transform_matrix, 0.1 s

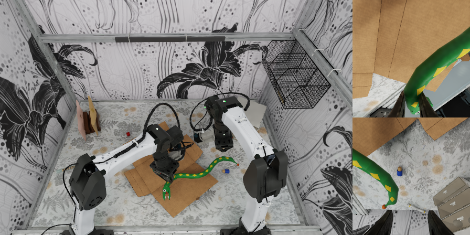R 320 -237 183, 0 -18 -98, 100 1 0, 48. L 192 -10 135, -31 -20 -93, -52 -78 34, 20. Camera -117 -38 910, 63 0 -78, -1 -100 0
right matrix: -0.007 1.000 -0.001 0.320 0.984 0.007 -0.181 -0.237 -0.181 -0.003 -0.984 0.183; gripper: 0.048
left matrix: 0.793 -0.523 -0.313 0.192 -0.593 -0.780 -0.201 -0.010 -0.139 0.345 -0.928 0.135; gripper: 0.020

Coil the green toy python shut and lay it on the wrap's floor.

right matrix: 0.094 0.995 -0.015 0.297 0.980 -0.095 -0.173 -0.248 -0.173 0.002 -0.985 0.175
left gripper: 0.000
